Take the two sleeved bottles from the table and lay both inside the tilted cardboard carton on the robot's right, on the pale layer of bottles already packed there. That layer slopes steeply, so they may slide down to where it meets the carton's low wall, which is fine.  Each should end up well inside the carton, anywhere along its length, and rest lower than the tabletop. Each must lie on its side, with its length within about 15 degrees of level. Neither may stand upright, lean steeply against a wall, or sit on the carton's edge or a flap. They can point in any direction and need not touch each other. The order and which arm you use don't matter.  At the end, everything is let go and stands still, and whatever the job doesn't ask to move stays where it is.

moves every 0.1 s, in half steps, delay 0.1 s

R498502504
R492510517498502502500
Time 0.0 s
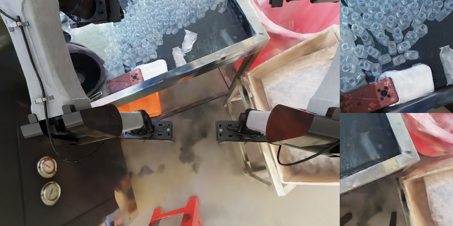C574 R558586333502588548600501494093 L441586340504588548600497498092

R482522536493506505500
R469536559491510507500
R455550575489516509500
R440560582487522509500
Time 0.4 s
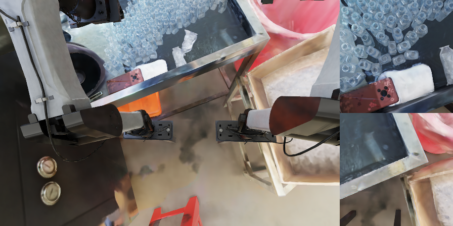C574 R553591341499590544600504493093 L441586340504588548600497498092

R422574584485526506500
R406584584483530504500
R392594578486534502500
R381598569490536499500
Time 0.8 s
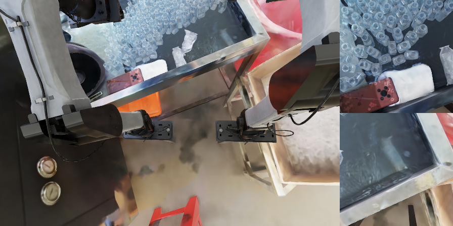C574 R533608357500594533599505485093 L441586340504588548600497498092

R373600556493538495500
R369604537495538493500
R372602525499538492500
R382592514505536493500
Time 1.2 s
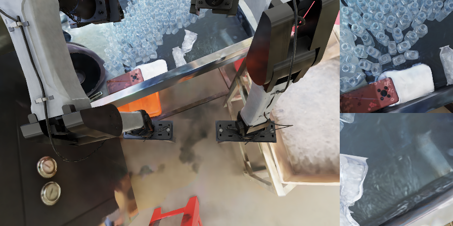C574 R512625362506596527597501475093 L441586340504588548600497498092

R395580506509532493500
R413568500511528493500
R436552497509524493500
R464534498509520495500
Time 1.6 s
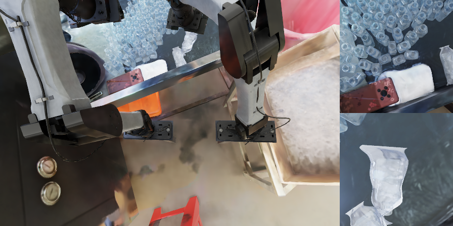C574 R494638360512595527594498466093 L441586340504588548600497498092

R485516506509514495500
R499502510508510497500
R501502510506506497500
R499502508504504496500
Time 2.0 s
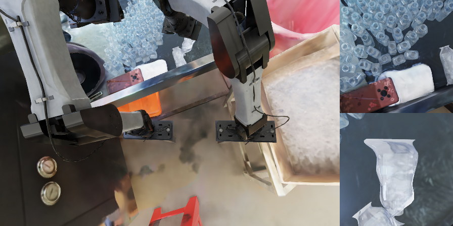C574 R493640360514595528592498461093 L441586340504588548600497498092

R499502508504502496500
R499502508504502496500
R497500508
R497498506
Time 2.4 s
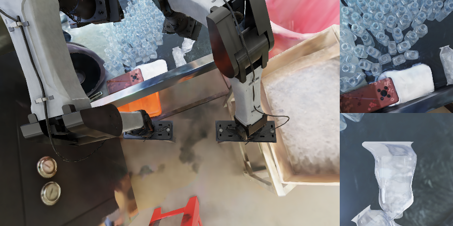C574 R493641361516594529592497460093 L441586340504588548600497498092

R496496504
R498496504
R498496504
R498496504
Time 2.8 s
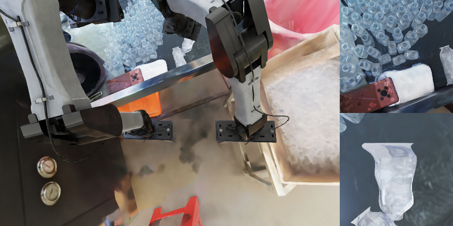C574 R493640361516594530591497460093 L441586340504588548600497498092

R498496502
R498496502
R498496502
R498496502
R498496502
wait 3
R503528508500498500482
R506556517500494500482
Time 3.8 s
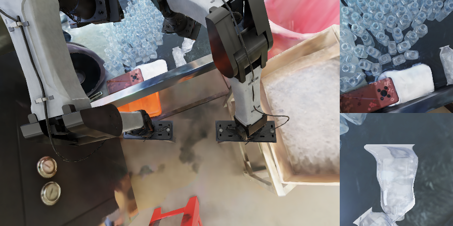C574 R492640362515594532592499460084 L441586340504588548600497498092

R516582514496492498492
R527586497489492493500
R533580496487494492500
R528566499491496495500
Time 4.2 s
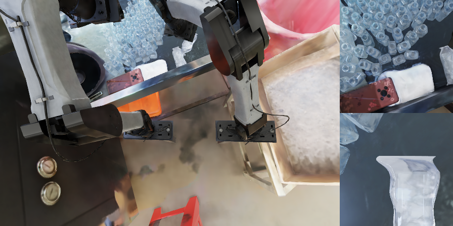C574 R491650366513593534592501462076 L441586340504588548600497498092

R524562499491496495500
R525558493489498495500
R525552491488498497500
R523546493490498497500
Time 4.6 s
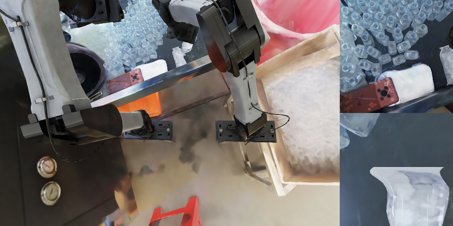C574 R492656368514593534593500462076 L441586340504588548600497498092

R523542491490498497500
R521542488490498497500
R521542488490498497500
R521542488490498497500
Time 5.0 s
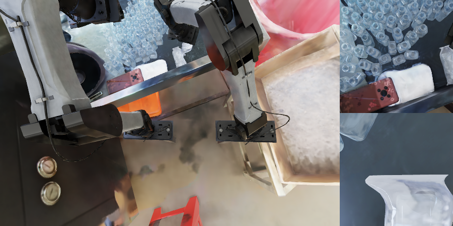C574 R492658369514593535593500462076 L441586340504588548600497498092

R522538486490498497500
R522532484488498497500
R522528484490498497500
R520526486490498497500
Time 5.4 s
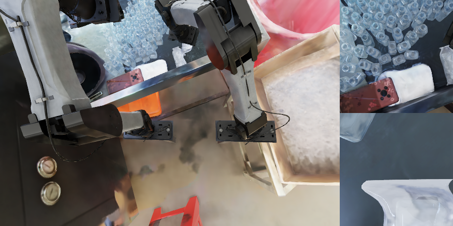C574 R493660369514593534593500462076 L441586340504588548600497498092

R520524486490498497500
R520524486490498499500
R516520486492498499500
R507514491494498499500
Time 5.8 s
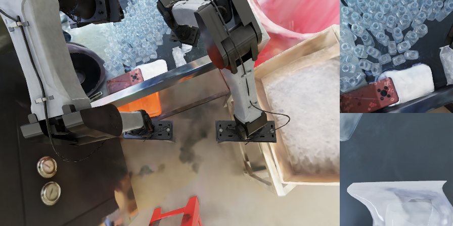C574 R495663368515594531593498462076 L441586340504588548600497498092

R500504496
R498502498
R498502498
R498502498
R498502498
R498502498
R498502498
R498502498
R498502498
R498502498
R498502498498500502460
R498502498498500502460
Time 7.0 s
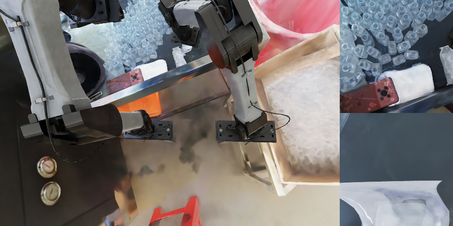C574 R495663368514594531593498463054 L441586340504588548600497498092

R502502498500500498472
R504500498500500498487
R504500498500500498488
R504500498500502498489
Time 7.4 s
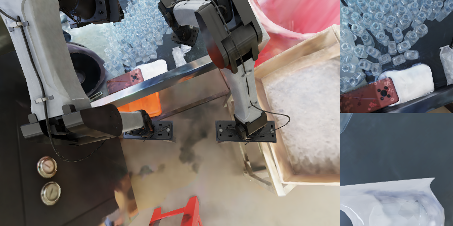C574 R494663368513594531593499464038 L441586340504588548600497498092

R504500498500502498489
R504460498
R504420500
R499382508
R485346528515500508490
R479364540523500513490
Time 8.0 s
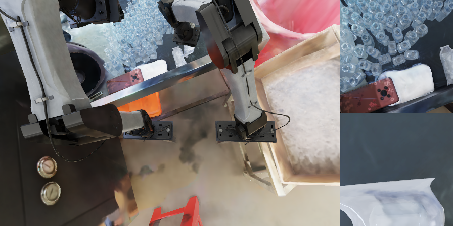C574 R497657363519596521593489464038 L441586340504588548600497498092

R479394538525500513490
R487428527519502510490
R492444519515502508490
R490444521515502508490
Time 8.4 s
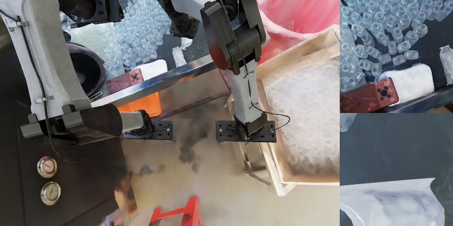C574 R496650366517595524593492464038 L441586340504588548600497498092

R490444521517502508490
R492448519515502508490
R494460513511502505490
R497478510508502503490
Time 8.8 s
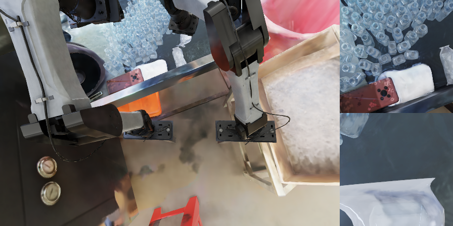C574 R495644367514595529593497464038 L441586340504588548600497498092

R502498504
R502504500
R502504500
R500504500
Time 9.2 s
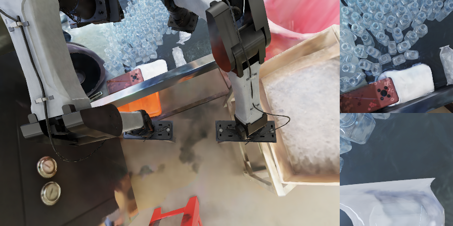C574 R495643368514594531593498464038 L441586340504588548600497498092

R500506500
R500504500
R502506498
R502506498
R502506498
R502506496
R502506496
R528504483498496498490
R554504468498490498490
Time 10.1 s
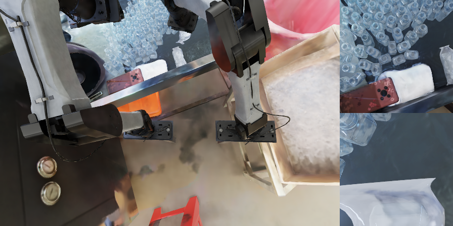C574 R495644368514594531593499463038 L441586340504588548600497498092

R575496458498486498490
R558486468500486500490
R552488468498482500490
R553498462496480502490
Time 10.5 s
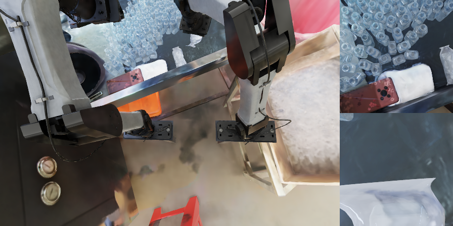C574 R507642363514593533594498465038 L441586340504588548600497498092

R566502453494478501490
R549498463494480501490
R545496463496478502490
R547500461496476504490
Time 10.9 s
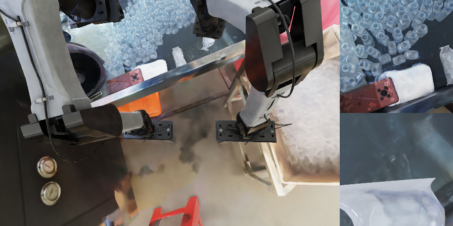C574 R518641357513593534595497470037 L441586340504588548600497498092

R562502453494476503490
R544500465496478504490
R540502464496476504490
R545504461496474504490
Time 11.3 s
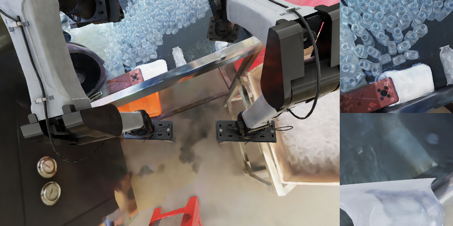C574 R529640351511593534597498475037 L441586340504588548600497498092

R558504454494474503490
R540502466496476504490
R538502466496474504490
R543506461496474504490
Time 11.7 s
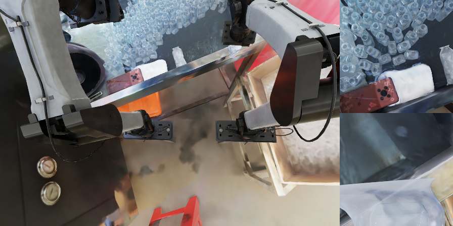C574 R540640345509594533598497480037 L441586340504588548600497498092

R555504456496474504490
R536504468497474506490
R534506466497472506490
R539510460495470505490
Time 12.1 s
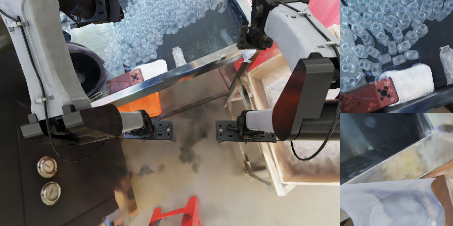C574 R552639340508594534599497485037 L441586340504588548600497498092

R551508456495470505490
R532506465495472505490
R530512465495470507490
R535518462497468508490
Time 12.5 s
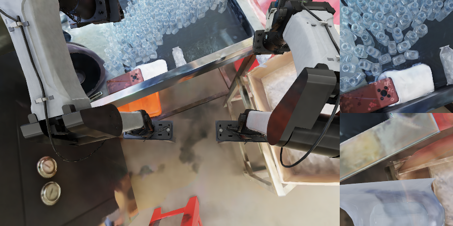C574 R563639334507594534599496490037 L441586340504588548600497498092

R547522455497468508490
R526518467497468508490
R524522471499466508490
R528532469499464510490
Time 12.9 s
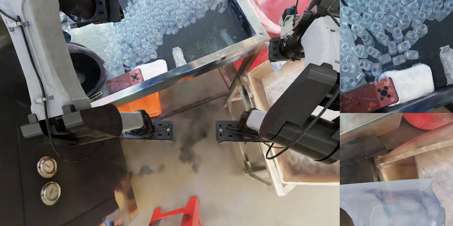C574 R573641328505594534600496497037 L441586340504588548600497498092

R541542462499466510490
R523538475499466510490
R518548480501468510490
R520556484503468510490
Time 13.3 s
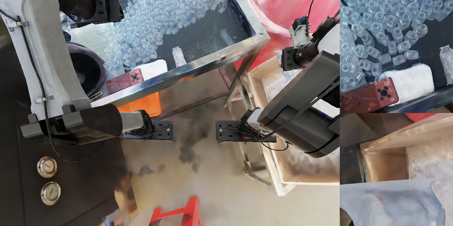C574 R583645322502595533600496505037 L441586340504588548600497498092

R529568475501472512490
R514556482501474512490
R508560487503478510490
R507570493505480511490
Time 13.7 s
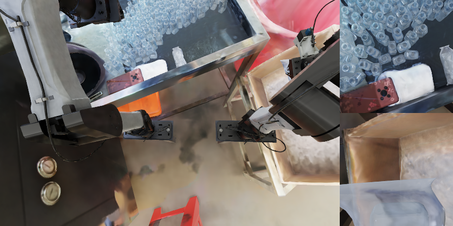C574 R590653318500595532599497512037 L441586340504588548600497498092

R508586485503486512490
R495570487502486514490
R489570491503488512490
R492576497505488511490
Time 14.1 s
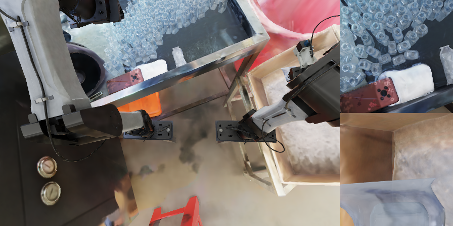C574 R595664316499595532599496514037 L441586340504588548600497498092

R489592493502490514490
R479576491502490516490
R476576495502490514490
R478580501505492513490
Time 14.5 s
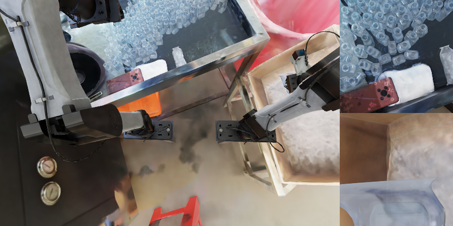C574 R598676315499595532599496515037 L441586340504588548600497498092

R474594497502492514490
R466576494502492516490
R466576496502492516490
R472580501505494513490
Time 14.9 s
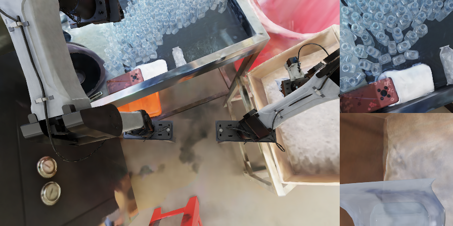C574 R598688315499595532599496516037 L441586340504588548600497498092

R468592498504494515490
R464576496502494516490
R464566496502494516490
R473556503505494513490
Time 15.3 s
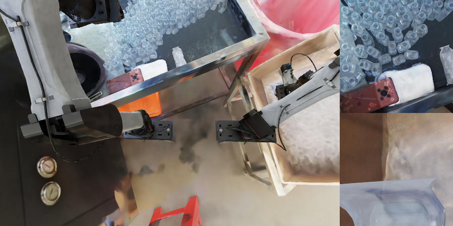C574 R597700314497595531599498515037 L441586340504588548600497498092

R475552505505494511490
R481544508507494511490
R485536510507494509490
R485532510507494509490
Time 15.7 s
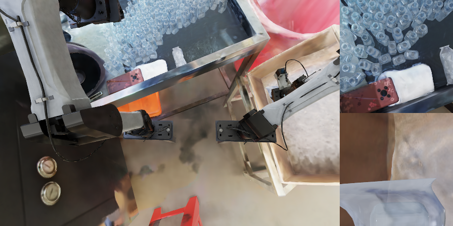C574 R596707313497595530599499515037 L441586340504588548600497498092

R485528510507494509490
R483528510507494509490
R485526510507494509490
R483528510507494509490
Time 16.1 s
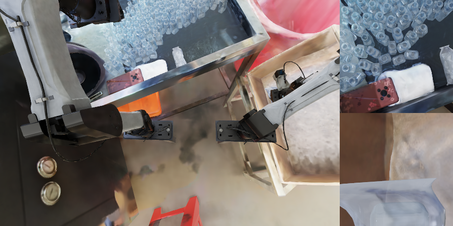C574 R596710313497595530599499515037 L441586340504588548600497498092

R483522510507494509490
R483516508507494509490
R483512508507494509490
R483512510507494509490
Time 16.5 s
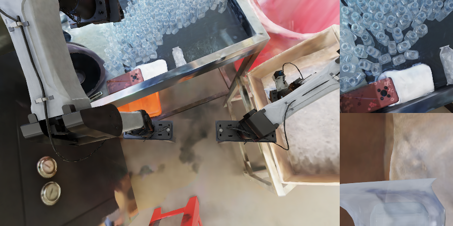C574 R596711313497595530599498515037 L441586340504588548600497498092

R483512510507494509490
R483512510507494509490
R485508508505494507490
R491502507504496504490
R496500504
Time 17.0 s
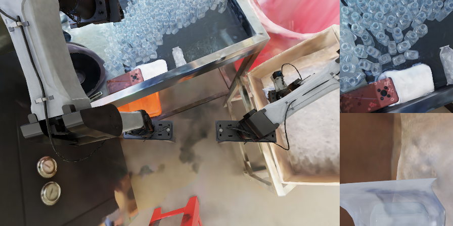C574 R595713314493594533598501517037 L441586340504588548600497498092

hold
R496502500
R496502498
hold
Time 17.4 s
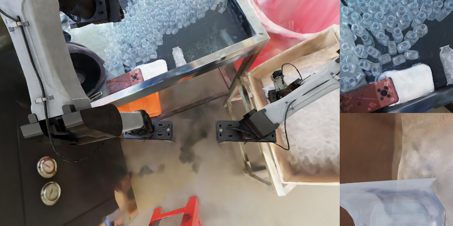C574 R594713314493594534598501518037 L441586340504588548600497498092

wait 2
R498500498500500502520
R498500498500500500520
R500500500500500500513
hold
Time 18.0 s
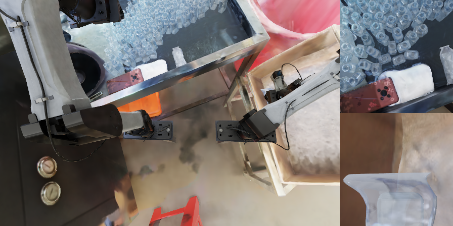C574 R594713314493594534598501518055 L441586340504588548600497498092

hold
hold
R500450500
R500402500
R509356507503500494500
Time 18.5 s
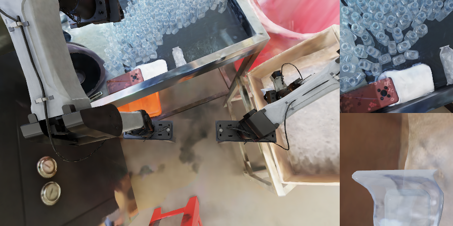C574 R592708312488595530598507518056 L441586340504588548600497498092

R522342515507500489500
R517344512507500489500
R507350507505500493500
R501352510505500491500
